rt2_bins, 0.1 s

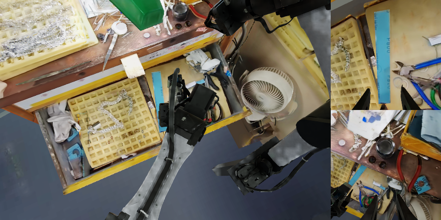R 399 -292 336, 56 11 -82, 23 -97 3, 26. L 328 -123 103, 57 -5 -82, -39 -89 -22, 42. Camera 158 6 756, 25 -17 -95, -54 -84 1

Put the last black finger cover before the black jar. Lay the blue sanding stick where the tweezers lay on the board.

0 128 128 128 127 127 128 183 128 128 127 129 128 127 141
